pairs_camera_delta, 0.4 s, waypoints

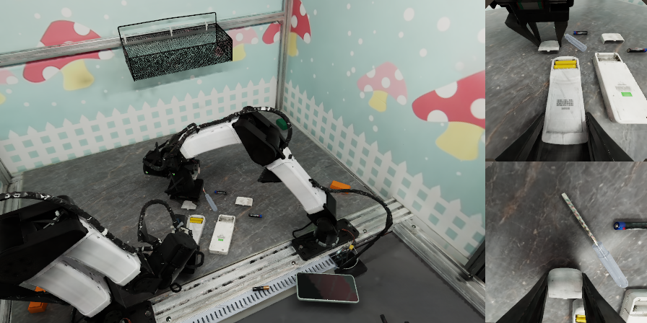R -171 131 1016, 6 64 77, 99 9 -14, 45. L -159 247 886, 13 -7 99, 99 11 -13, 52. Camera 759, -1 -78 -63

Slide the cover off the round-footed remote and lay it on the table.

R: position x=+1 y=+9 z=+6 rotation rx=+0.1 ry=+0.0 rz=+0.0 grip=+14 | L: position x=-1 y=+0 z=+0 rotation rx=+0.3 ry=-0.4 rz=-0.2 grip=-40
